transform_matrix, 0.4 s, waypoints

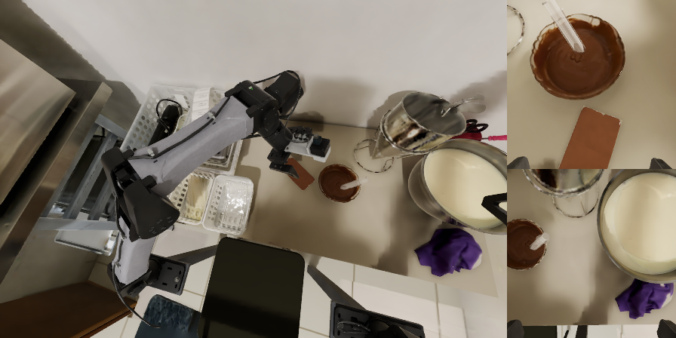R 274 -358 304, 44 -1 -90, -2 -100 0, 92. L 375 -75 118, -19 -64 -74, -94 33 -4, 82. Camera 181 -21 566, 32 16 -94, 20 -98 -10
right matrix: 0.898 -0.021 0.439 0.274 -0.020 -1.000 -0.006 -0.358 0.439 -0.003 -0.899 0.304; gripper: 0.092
left matrix: -0.266 -0.945 -0.193 0.375 -0.691 0.326 -0.645 -0.075 0.672 -0.038 -0.739 0.118; gripper: 0.082

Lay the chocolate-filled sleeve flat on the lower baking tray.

left matrix: -0.334 -0.883 -0.331 0.379 -0.642 0.470 -0.606 -0.071 0.690 0.010 -0.724 0.061; gripper: 0.083
